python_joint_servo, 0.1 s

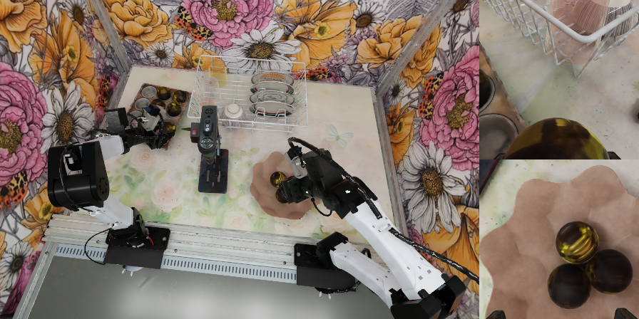R joints 35 51 46 -52 -4 4, 186 -165 159, 41 36 -84, 55 -83 -9, 69. L joints 15 91 40 4 48 35, 373 281 96, 64 -59 -49, -65 -75 6, 57. Camera -133 -23 895, 46 3 -89, 10 -99 2
right.servo_j([0.605, 0.887, 0.799, -0.913, -0.063, 0.069])
right.gripper.move(0.069)
left.servo_j([0.267, 1.592, 0.700, 0.067, 0.836, 0.609])
left.gripper.move(0.057)

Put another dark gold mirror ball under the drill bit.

right.servo_j([0.587, 0.882, 0.777, -0.981, -0.019, 0.031])
right.gripper.move(0.070)
left.servo_j([0.272, 1.634, 0.760, 0.042, 0.801, 0.632])
left.gripper.move(0.054)
